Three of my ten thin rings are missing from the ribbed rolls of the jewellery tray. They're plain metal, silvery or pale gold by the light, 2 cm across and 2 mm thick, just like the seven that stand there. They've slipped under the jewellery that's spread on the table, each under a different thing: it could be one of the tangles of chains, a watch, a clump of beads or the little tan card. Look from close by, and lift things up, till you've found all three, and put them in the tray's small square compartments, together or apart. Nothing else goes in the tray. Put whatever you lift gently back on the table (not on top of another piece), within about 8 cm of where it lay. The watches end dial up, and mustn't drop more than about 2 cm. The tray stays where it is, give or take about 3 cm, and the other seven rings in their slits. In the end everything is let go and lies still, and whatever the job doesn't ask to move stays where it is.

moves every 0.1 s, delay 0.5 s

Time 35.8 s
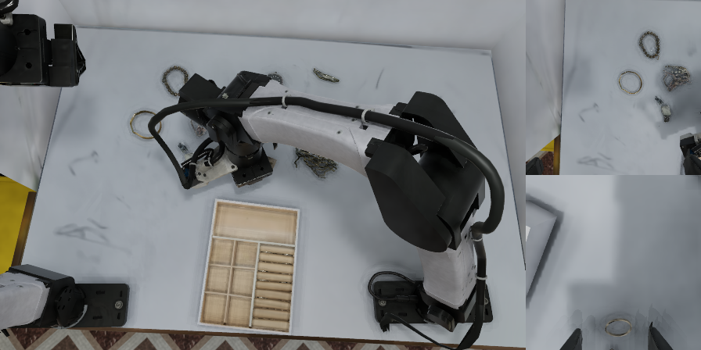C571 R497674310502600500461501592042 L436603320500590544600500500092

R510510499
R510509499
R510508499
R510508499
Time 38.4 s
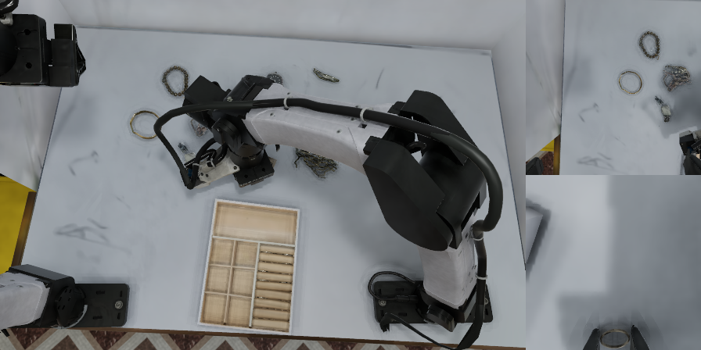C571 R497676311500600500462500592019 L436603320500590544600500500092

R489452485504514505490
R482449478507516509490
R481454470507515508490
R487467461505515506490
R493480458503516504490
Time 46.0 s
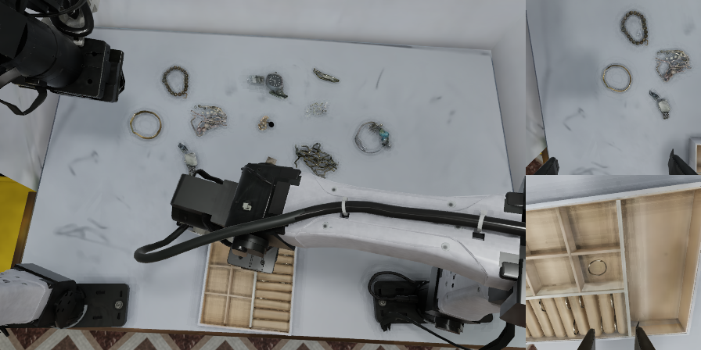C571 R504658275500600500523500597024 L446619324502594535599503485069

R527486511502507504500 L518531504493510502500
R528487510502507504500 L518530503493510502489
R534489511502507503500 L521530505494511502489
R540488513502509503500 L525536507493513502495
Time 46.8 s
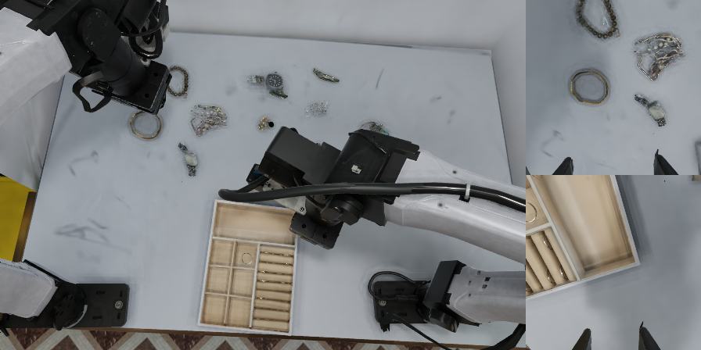C571 R525653284495600504545499589030 L458638329503598522594505465049

R527490507501504504500 L521526507495511501500
R526491506501503504500 L519520508497510500494
R528492506500504503500 L518516510498510499494
R529491507501504503500 L518519510497510499500
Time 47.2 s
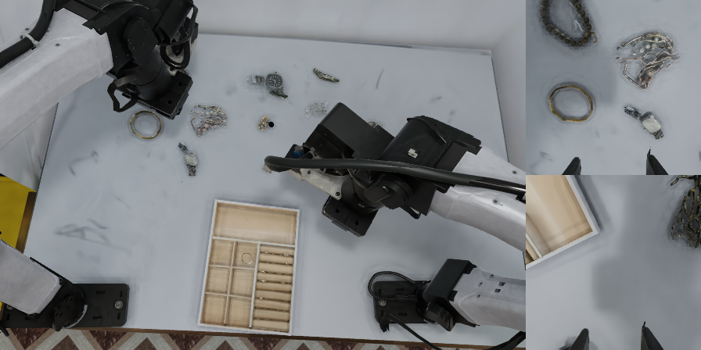C571 R537651288493600507554498584034 L464649331502599515590505456038

R524491505501502504500 L516519507496510499500
R516493502501500503500 L514512506498508499500
R512494500501500503505 L513509507499508499500
R510494500501500503505 L512508506499507499500
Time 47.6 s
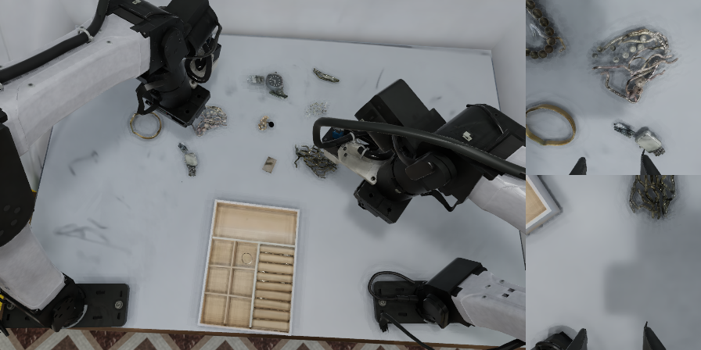C571 R548649293492599508563499578035 L468659332499600507585505447032

R509494500501500503500 L511510506499507499500
R507494499500500503500 L510509505499506499500
R506494498 L510508505499506499500
R505494499501500503500 L510507505499506498500
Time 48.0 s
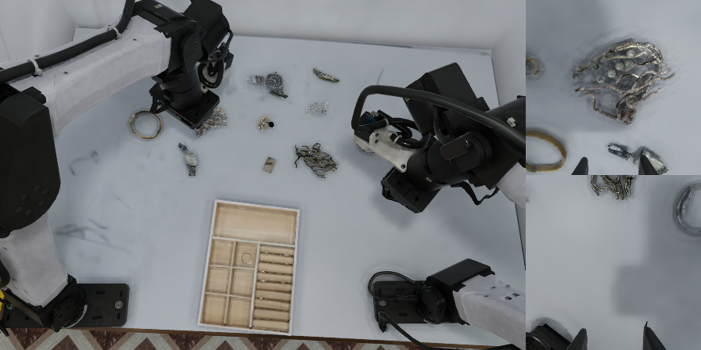C571 R557648296491599510568499574036 L471665333498600502581503441031

R505493500501500503500 L510507505499505498500
R505493500501501503500 L510507504499505498500
R502493499 L509504504500504498500
R499493498 L508502504500504498500
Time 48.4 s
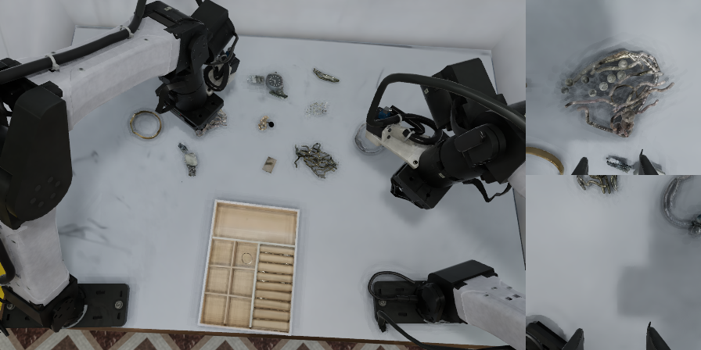C571 R561648297490599510569499572040 L472669333497600500578502437031

R497493498 L508500504501503498500
R498493498 L508500504
R498493498 L507501504
R498493498 L507501504
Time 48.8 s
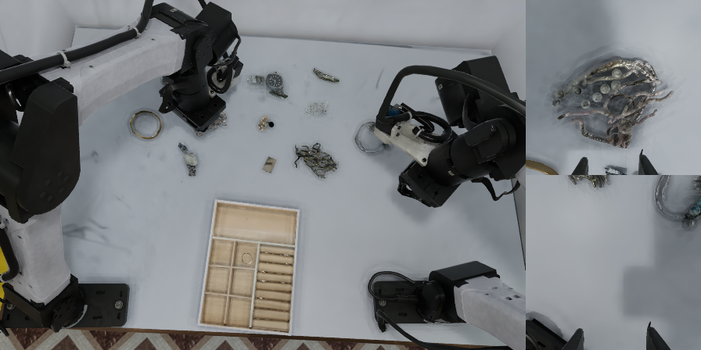C571 R563648298490599510571500571040 L473671333497600498576501435031

R497493500 L506501503
R498494501 L504500501
R498495502 L502500501
R499496502
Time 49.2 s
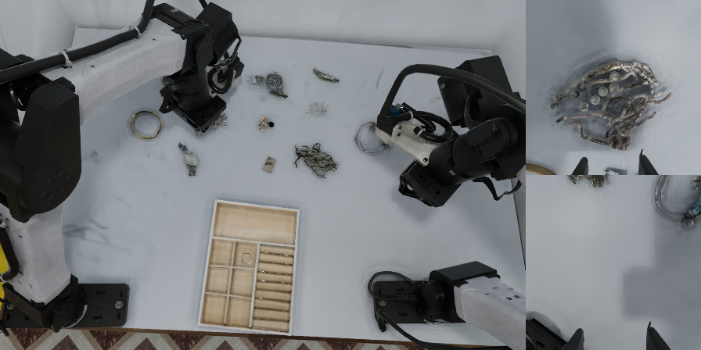C571 R564648297490599510571501571040 L473671334497600498575501434031

R499497502
R500498501
hold
hold
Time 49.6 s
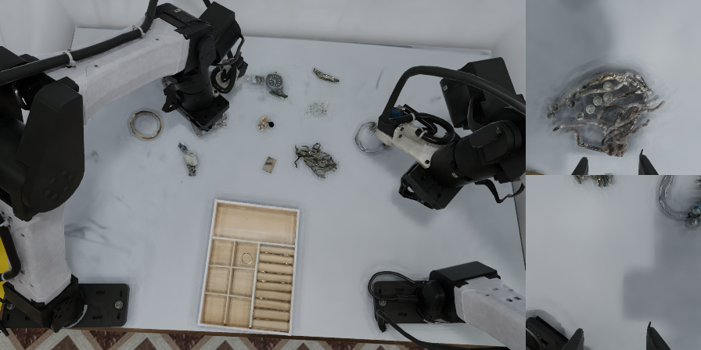C571 R563647297488599510570501571040 L475671334498600498574500433031

hold
hold
L500503499
L500505499
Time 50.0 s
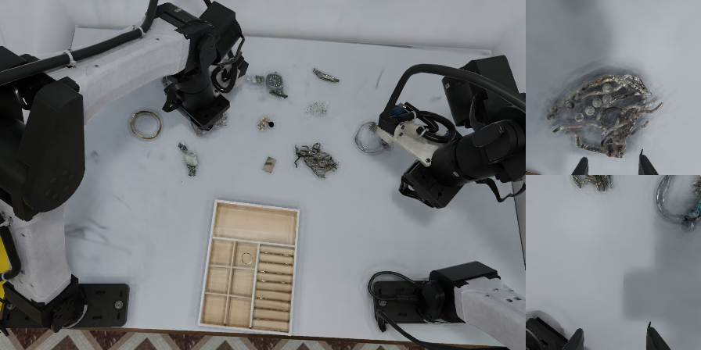C571 R563646297488599511570501571040 L475671334499600498574500432031

L499508497
L498511494
L497513492497500502500
L496515489496500502500
L496516489497500502500
L496515489497499502500
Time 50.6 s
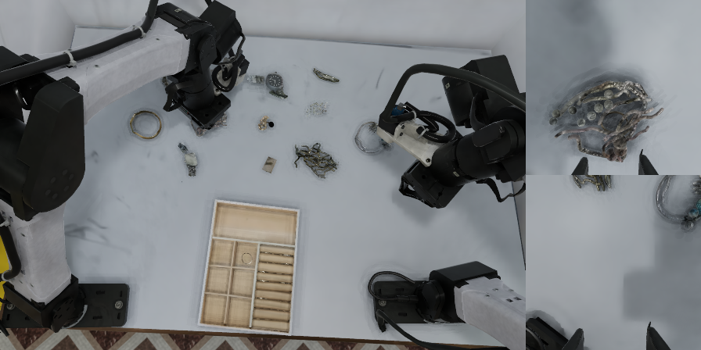C571 R563646297488599511570501571040 L476671336500600500574500432031

L495512489497499502500
L495509490497499502500
L495507491497499502500
L495506491497499502500
